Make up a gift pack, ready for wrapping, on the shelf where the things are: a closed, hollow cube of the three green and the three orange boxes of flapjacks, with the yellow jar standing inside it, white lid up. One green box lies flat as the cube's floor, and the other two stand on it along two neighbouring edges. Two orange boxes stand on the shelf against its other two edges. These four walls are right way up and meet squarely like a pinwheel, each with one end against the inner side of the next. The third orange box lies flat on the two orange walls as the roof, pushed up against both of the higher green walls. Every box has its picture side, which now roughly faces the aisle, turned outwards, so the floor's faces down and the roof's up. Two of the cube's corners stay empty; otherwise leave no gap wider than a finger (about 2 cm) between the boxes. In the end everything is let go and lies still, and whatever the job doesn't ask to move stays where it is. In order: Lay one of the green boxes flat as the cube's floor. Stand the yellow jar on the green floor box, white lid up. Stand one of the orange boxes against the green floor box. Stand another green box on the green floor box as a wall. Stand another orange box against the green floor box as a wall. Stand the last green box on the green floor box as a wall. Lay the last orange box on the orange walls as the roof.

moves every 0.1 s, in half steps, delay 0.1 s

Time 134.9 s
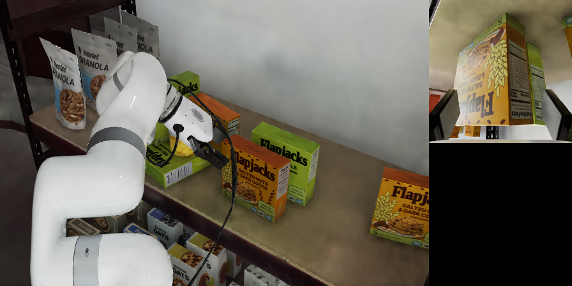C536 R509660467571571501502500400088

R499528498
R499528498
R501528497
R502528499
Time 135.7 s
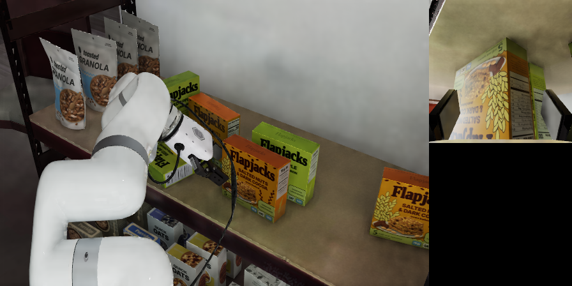C536 R509671467571571501502500400088

R512524498
R516522499
R518522498
R520522497
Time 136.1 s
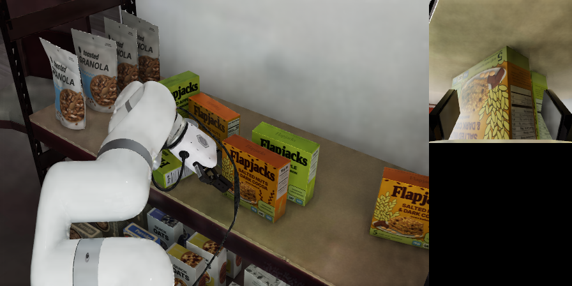C536 R512676467571571501502500400088

R521520499
R521520499
R514516493
R513514487
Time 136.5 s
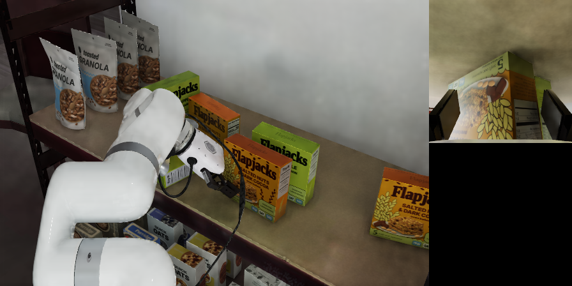C536 R516680467571571501502500400088

R499506484
R488502479
R481498477
R481498477
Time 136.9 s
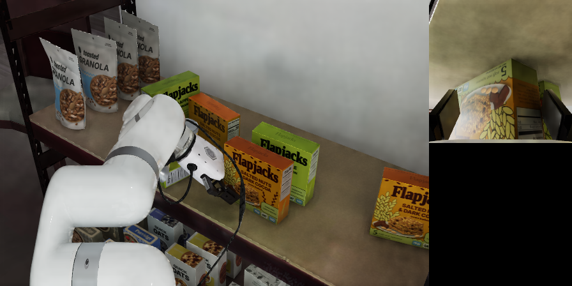C536 R515681463571571501502499400088

R481500477
R481500477
R483498476
R483498476
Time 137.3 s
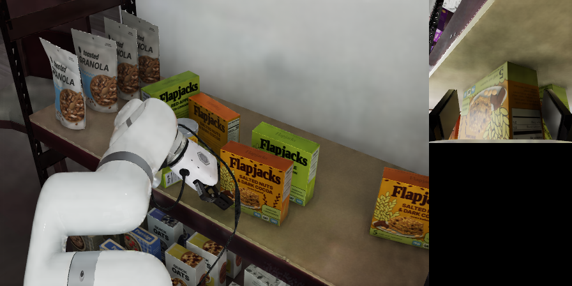C536 R511681458571571501502499400088

R485498475
R487500475
R486500473
R488498472
